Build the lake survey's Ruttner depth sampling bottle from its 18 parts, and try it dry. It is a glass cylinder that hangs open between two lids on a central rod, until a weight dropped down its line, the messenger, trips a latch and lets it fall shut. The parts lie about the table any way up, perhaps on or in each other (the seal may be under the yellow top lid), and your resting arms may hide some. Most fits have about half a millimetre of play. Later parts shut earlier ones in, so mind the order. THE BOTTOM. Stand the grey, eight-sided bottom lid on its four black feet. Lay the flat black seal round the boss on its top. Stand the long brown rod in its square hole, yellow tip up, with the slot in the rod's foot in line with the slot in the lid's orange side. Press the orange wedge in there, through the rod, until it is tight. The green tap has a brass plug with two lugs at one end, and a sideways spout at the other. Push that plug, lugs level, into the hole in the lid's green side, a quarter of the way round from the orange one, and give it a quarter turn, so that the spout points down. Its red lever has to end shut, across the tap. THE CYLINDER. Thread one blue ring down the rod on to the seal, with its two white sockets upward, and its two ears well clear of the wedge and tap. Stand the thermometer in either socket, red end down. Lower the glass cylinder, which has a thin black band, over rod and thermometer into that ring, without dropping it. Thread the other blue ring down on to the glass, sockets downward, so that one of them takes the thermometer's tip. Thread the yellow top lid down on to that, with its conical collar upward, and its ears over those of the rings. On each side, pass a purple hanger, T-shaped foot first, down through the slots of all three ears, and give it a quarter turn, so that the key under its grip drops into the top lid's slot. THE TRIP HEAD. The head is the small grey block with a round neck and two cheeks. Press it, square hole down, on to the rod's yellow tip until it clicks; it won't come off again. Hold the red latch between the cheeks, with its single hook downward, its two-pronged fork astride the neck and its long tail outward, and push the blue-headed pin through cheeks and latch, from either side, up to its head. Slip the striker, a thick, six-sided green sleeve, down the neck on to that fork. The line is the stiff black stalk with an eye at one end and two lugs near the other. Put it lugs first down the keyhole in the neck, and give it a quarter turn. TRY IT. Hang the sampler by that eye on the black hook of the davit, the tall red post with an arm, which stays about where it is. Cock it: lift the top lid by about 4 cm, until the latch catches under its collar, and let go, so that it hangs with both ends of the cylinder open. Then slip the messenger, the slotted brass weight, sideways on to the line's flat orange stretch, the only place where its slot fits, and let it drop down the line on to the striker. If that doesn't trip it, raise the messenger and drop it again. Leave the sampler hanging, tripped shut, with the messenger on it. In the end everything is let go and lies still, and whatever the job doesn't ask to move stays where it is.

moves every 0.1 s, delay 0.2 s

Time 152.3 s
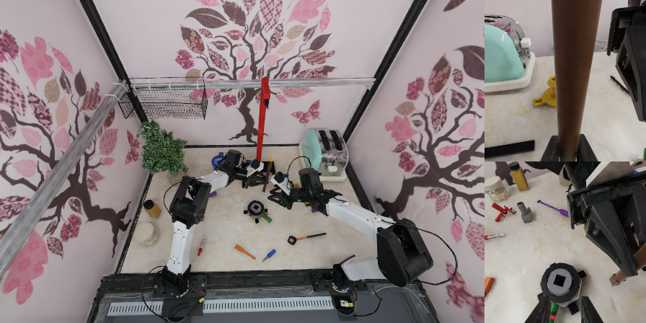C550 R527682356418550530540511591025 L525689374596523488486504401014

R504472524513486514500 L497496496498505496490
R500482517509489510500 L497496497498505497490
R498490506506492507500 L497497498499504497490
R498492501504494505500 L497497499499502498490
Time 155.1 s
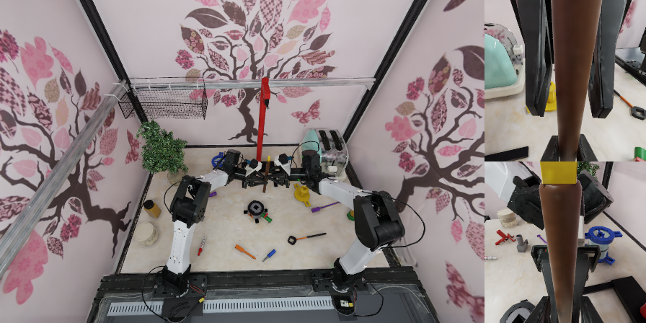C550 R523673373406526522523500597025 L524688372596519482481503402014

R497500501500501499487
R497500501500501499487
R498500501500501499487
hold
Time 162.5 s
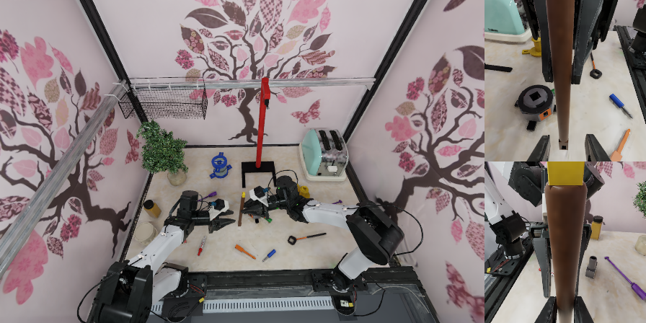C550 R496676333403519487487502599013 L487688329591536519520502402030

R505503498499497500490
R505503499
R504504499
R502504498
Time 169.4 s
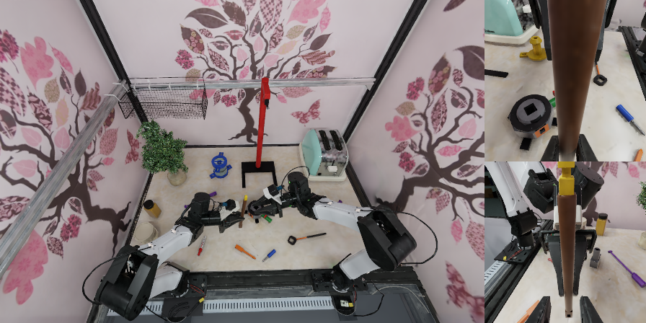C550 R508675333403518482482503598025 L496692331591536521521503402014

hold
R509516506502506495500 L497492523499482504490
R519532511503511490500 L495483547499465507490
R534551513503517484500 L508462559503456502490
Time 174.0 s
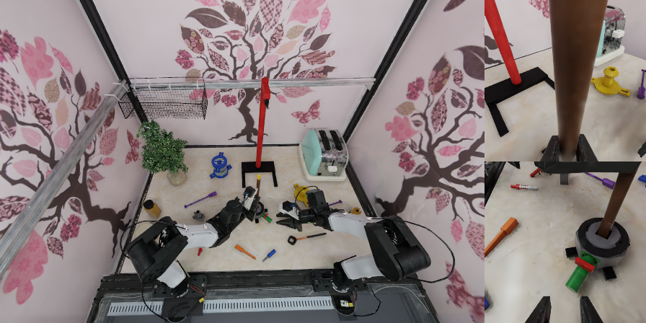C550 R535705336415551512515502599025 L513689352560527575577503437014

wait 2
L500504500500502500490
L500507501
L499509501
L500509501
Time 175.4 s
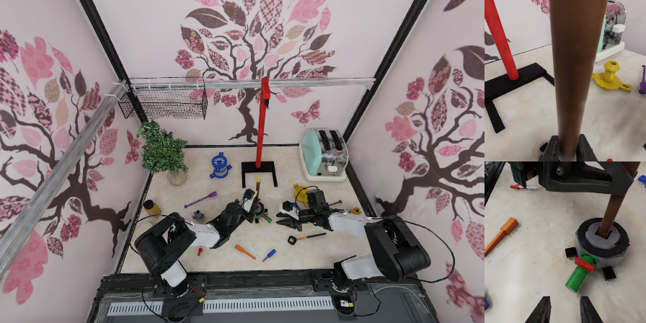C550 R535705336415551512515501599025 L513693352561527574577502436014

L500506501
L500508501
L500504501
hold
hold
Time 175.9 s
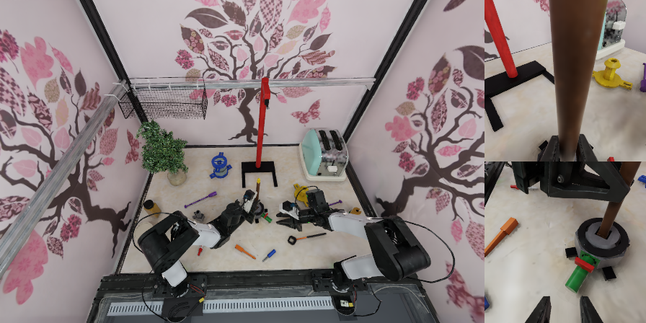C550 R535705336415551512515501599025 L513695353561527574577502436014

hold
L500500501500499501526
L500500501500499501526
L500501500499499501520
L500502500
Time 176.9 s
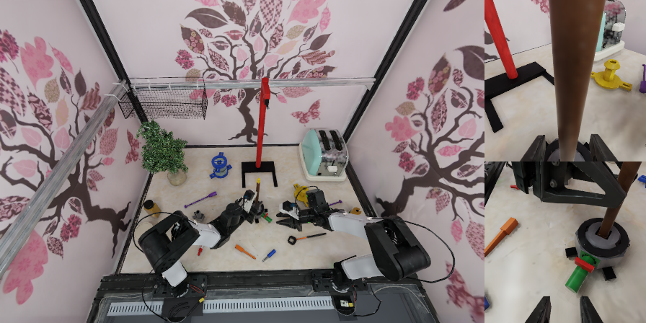C550 R535705336415551512515501599025 L513695353562527574577502436038

hold
L493499494499500501500
L487500487498500503500
L477504478493501508500
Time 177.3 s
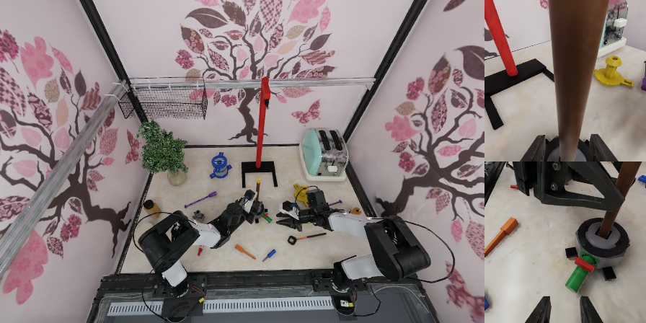C550 R535705336415551512515501599025 L513696353561529574577502436038

L469514472487502514500
R498503492491503495500 L460511474483500517500
R496506484482505491500 L453510477481500519500
R496509479475508486500 L448507485479497522500
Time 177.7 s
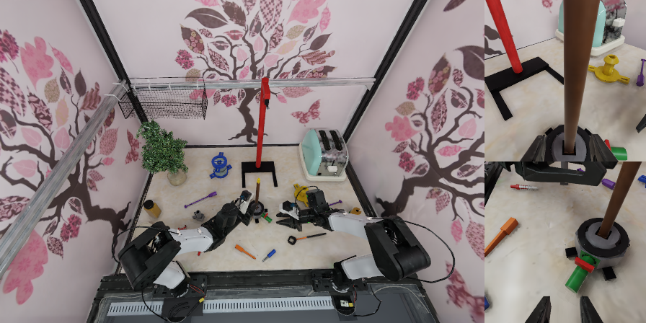C550 R535705336415551512515502599025 L507691348560533573577503436038

R496511477471510483500 L449502493477496523500
R491504473469511477505 L453493501473493522500
R486497467468511472505 L453488504469490520500
R481489466471511466500 L460474510471489516500
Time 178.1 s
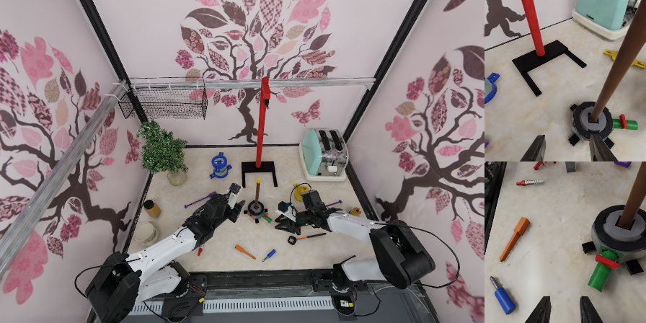C550 R533706329421561504520519596026 L492683348548550572581506442038

R482487468474512462500 L466464515472489512500
R482491472479513456500 L474469516476492509500
R482497476483513452500 L480476516480493506500
R480502482490512449500 L485490511484496505500
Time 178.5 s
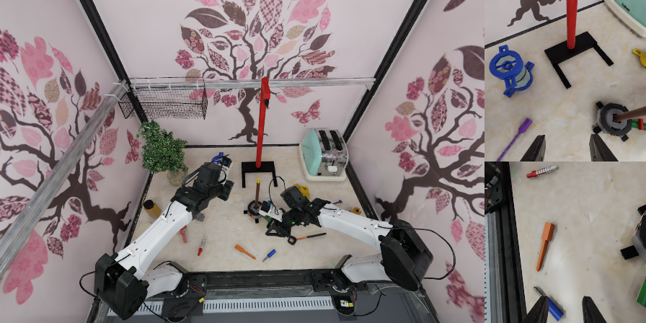C550 R521697319438578490528534590029 L480664358531567567589505454038

R480503487496512449500 L490495511487497503500
R474512492502510453500 L494502504490499502500
R470519494506508457500 L497506499493500501500
R478531494507505464500 L500510495494501500500
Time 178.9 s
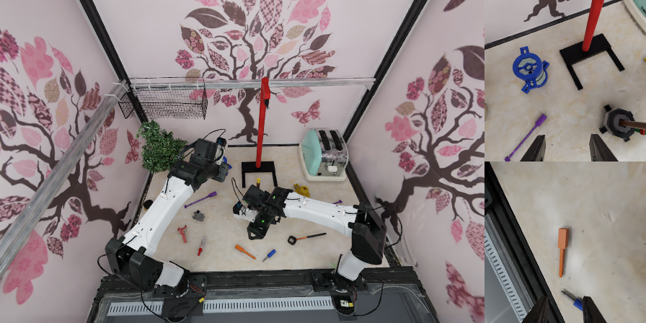C550 R502694314476596486546524585029 L475654365524575562592503461038

R486537493507503470500 L501509497496502500500
R502534494506502476500 L501507498497502500500
R506527496505501482500 L501506499497501500500
R510516499504501487500 L501506499
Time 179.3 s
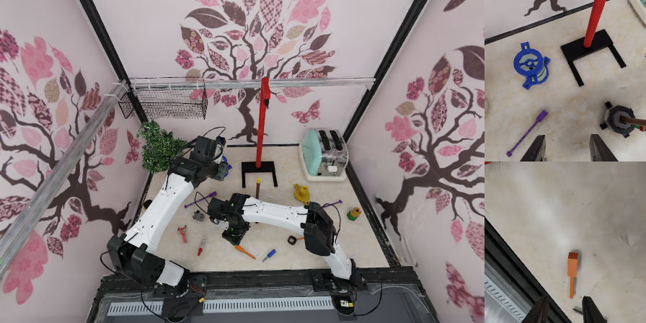C550 R490704311501599490552508585029 L475655364524577560592503460038

R509508501504500490500 L501505500
R508504501504500492500 L501503501
R508504501503500493500
R508506500503499493500
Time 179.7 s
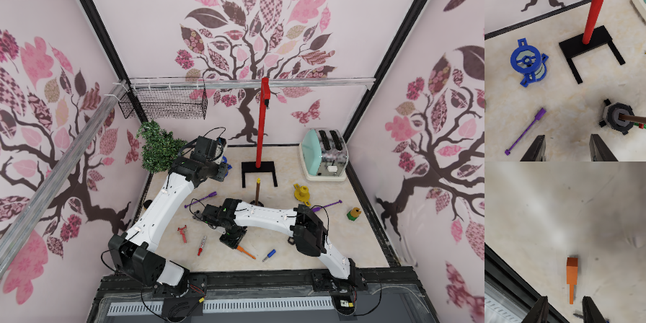C550 R490706310506599491553504585029 L475656364524578558592502460038

R508506500503499493500
R507505499502499494500
R505503500501500496500
R503501501
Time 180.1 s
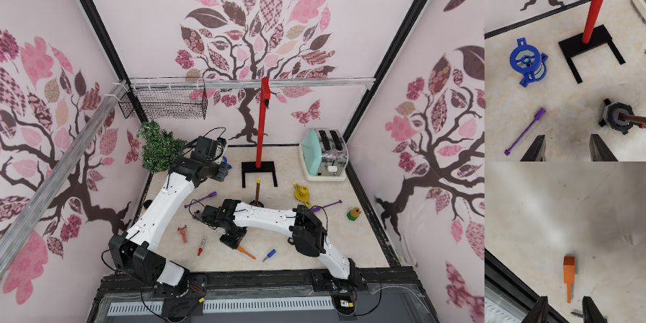C550 R491707310509599493553501585029 L475656364524578558591502460038

hold
hold
hold
hold
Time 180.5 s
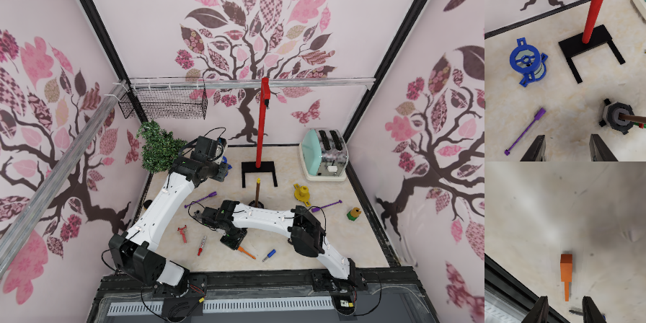C550 R492707310512599494552499585029 L475656364524578558591502460038

R494507502502500504500
R489514504504500507500
R493522503504500507500
R497525500503499505500
R498520499502499505500
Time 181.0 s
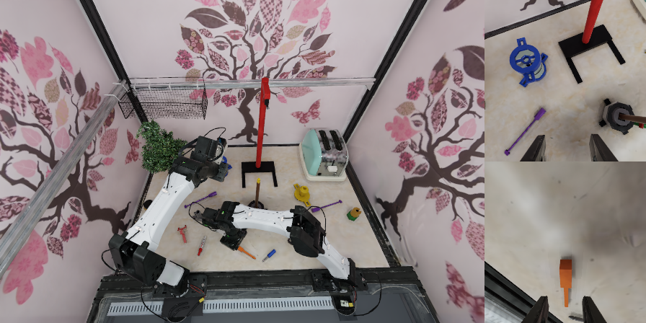C550 R492711311511599495553499585029 L475656364524578558591502460038

R495515499502499505500
R495511499502499505500
R497508499501499504500
R497505499501499503500
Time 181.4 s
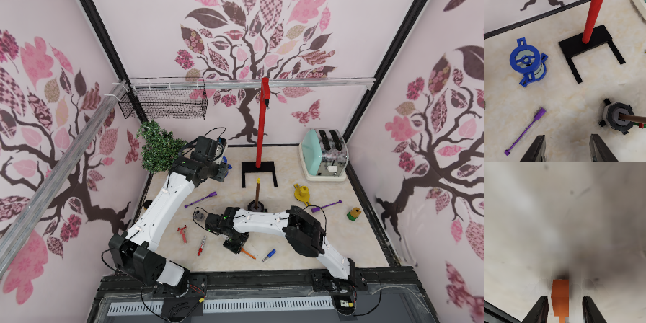C550 R494719310512599495553498585029 L475656364524578558591502460038

R497501499501499503500
R496499499501499503500
R497499499
R498499499
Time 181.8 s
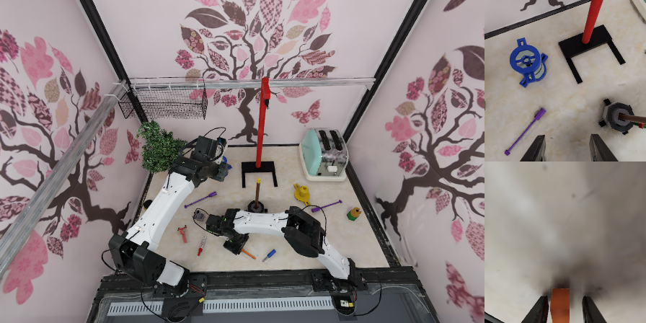C550 R494721310511599495553498585029 L475656364524578558591502460038

R498499498
R499498498
R498497499
R498496500
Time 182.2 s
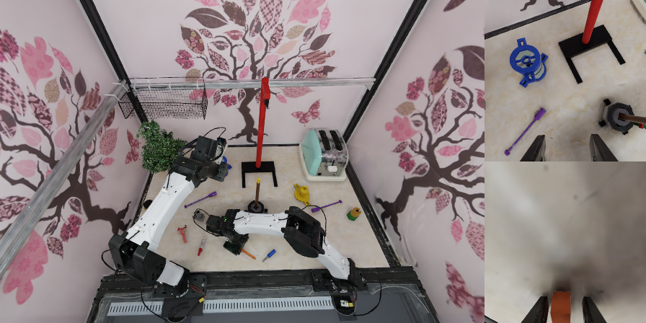C550 R494721310511599496552498585029 L475656364524578558591502460038

R498496499
R498496500
R499497500
R500497500
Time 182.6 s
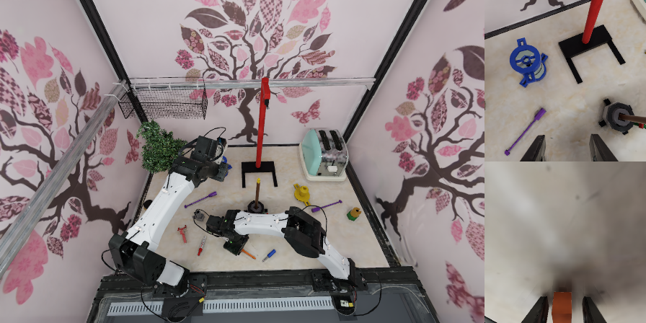C550 R493721310510599496552498585029 L475656364524578558591502460038

R500497500
R500497500
hold
hold
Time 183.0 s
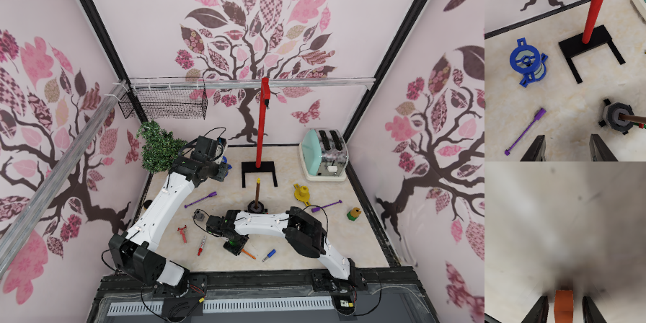C550 R493721310509600497552498585029 L475656364524578558591502460038

hold
R500500500500501500470
R500500500500501500470
R500500500500500500488
R500500500500500500487
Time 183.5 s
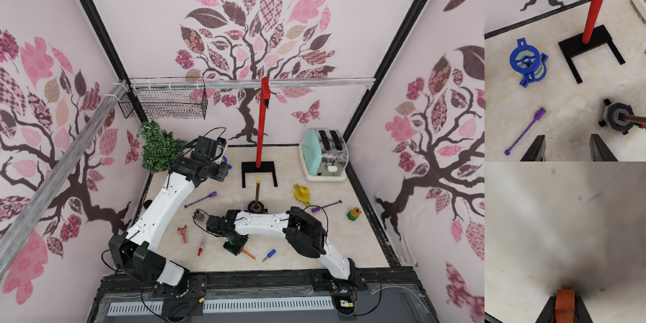C550 R493721310509600497552498585013 L475656364524578558591502460038

R500500500500500500487
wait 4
R504493499499499498490
R507486499499498497490
R506479501499488497490
R503473505500477498490
R498469509501467500490
R496467512502461500490
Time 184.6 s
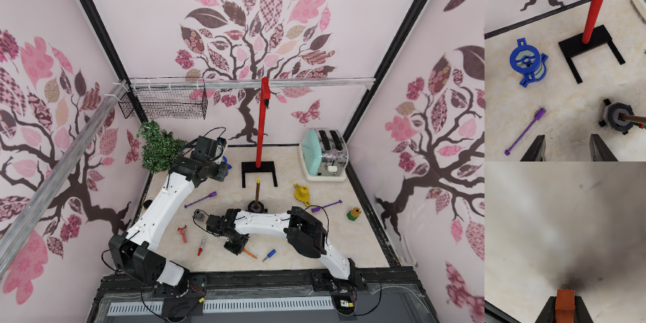C550 R494718309511599496548498588013 L475656364524578558591502460038

R495473513503457499490
R494479513504455499490
R495491513504454497490
R496501513504454496490
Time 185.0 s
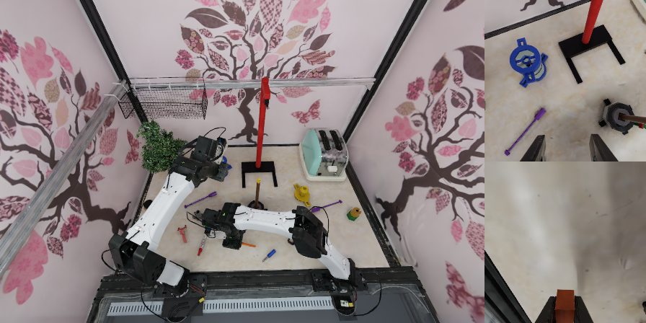C550 R490708313507600501515498599013 L475656364524578558591502460038

R495510515504453495490
R495518516503453494490
R496525520503455494490 L495493484500500504500
R497531523502457494490 L490486468499499509500
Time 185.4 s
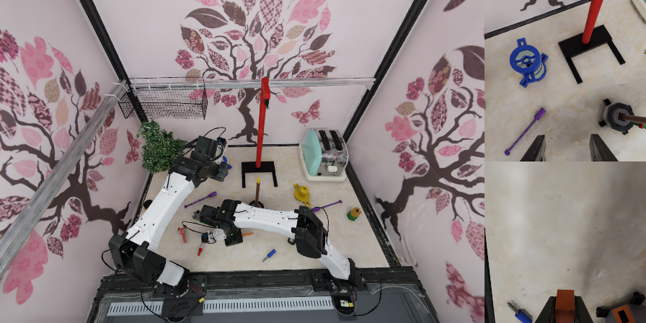C550 R489704317505600508466494594013 L475656364524578558591502460038

R503531525501465494490 L488469449502499512500
R509532525500472493490 L488453436507500512500
R510531519500479493490 L487445431513496510500
R507529514500484494490 L483446432516492508500
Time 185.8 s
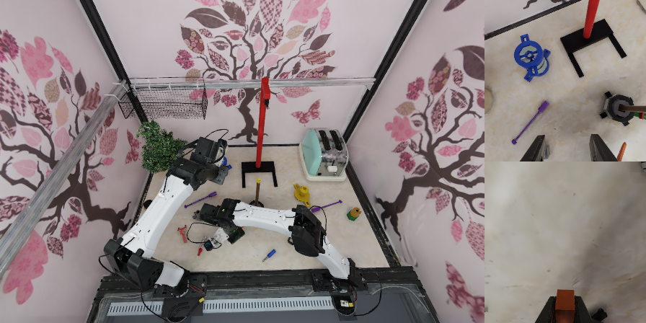C550 R488707321503599511437493578013 L475651356520578559591508458038

R506525511499489494490 L490456435518489502500
R507523511499492495490 L495463439520488497500
R510521512499496495490 L501471443520489489500
R512520512499498495490 L502474448521488483500
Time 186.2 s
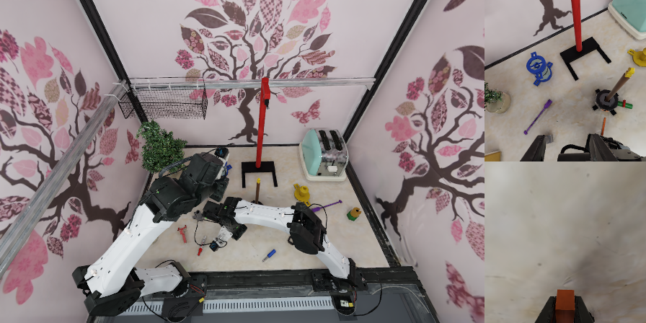C550 R489710325504599512426494567013 L478632334521565573589518458038

R510518509499499495490 L507476451521491474500
R507516506499499496490 L513477452520494468500
R505515504499500497490 L528491449515500469500
R504515503499500497490 L543501447510504470500
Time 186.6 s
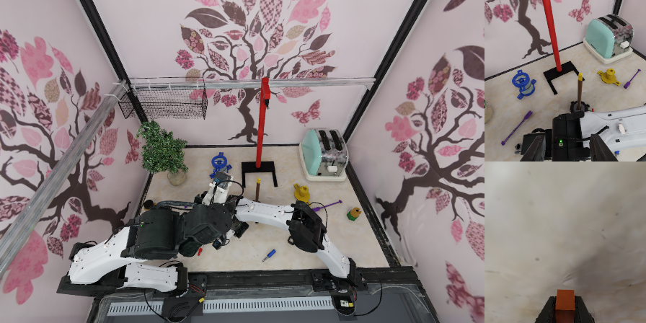C550 R491712327505599512425496566013 L488624312537546581589509454038

R505514503499500496490 L550523458506502479500
R504513504499500497490 L553539469504499486500
R504513503499500497490 L549549482502496491500
R503511503499500497490 L543551488501496493500
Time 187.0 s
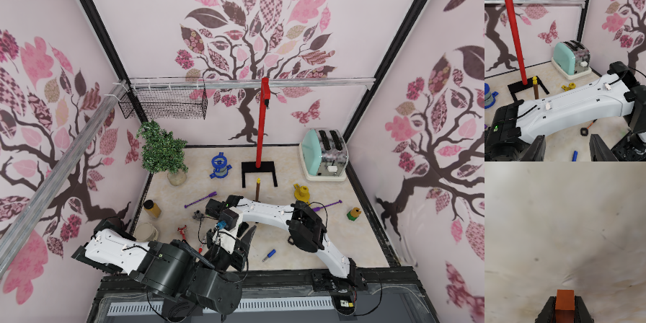C550 R491712328505599512425496566013 L503627295554528579583493445038

R502508501 L537551493500496493500
R501504500 L533551497499496492500
L528561501500496493500
R500498500 L524568504500497494500
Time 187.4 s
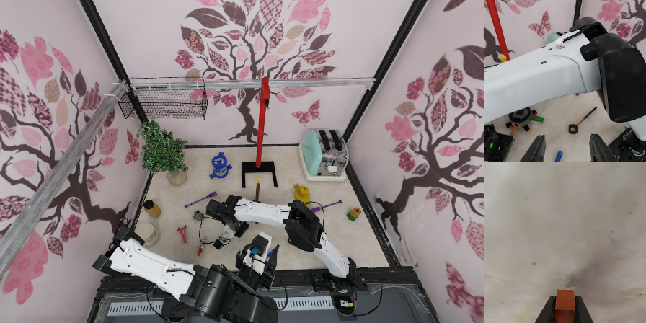C550 R492716329508599511425499566013 L520649290553527580584493447038

R500498500 L516573508500497495500
L511573510500498495500
R500498500 L501572514500499495500
R500498500 L492571516500499495500
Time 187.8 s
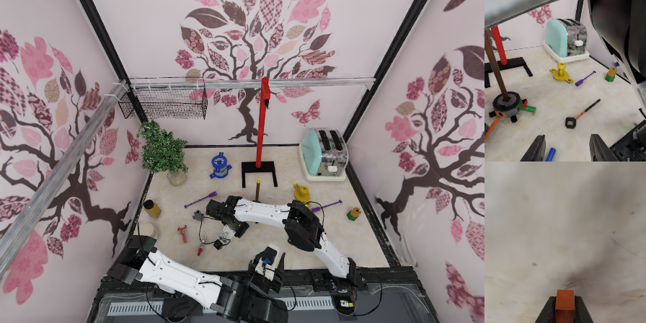C550 R492716329508599511425499566013 L526671292550526582586493450038

L478566519500499497500
L469563520500499499500
L465549518501499501500
L467538515501499502500
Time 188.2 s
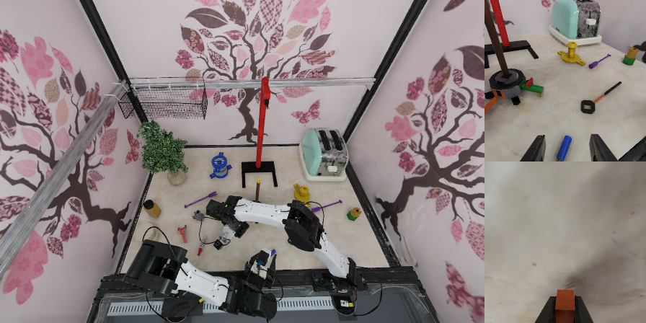C550 R492716329508599511425499566013 L519699299547527584588496452038

L473524511501500502500
L475519509501500503500
L482513506501500503500
L488508503
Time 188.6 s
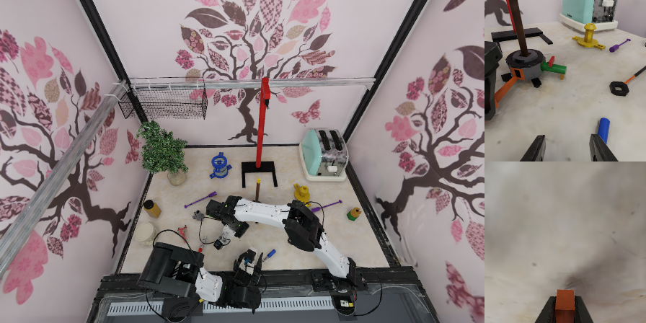C550 R492716329508599511425499566013 L511709303546528585588500453038

L492504502
L491504502501500503500
L491505502501500504500
L490506502501500504500
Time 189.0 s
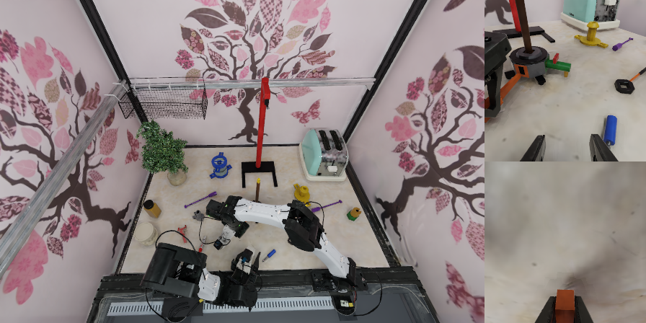C550 R492716329508599511425499566013 L509711303546527584588499452038

L492505502501500504500
L495503502
L498501501
hold
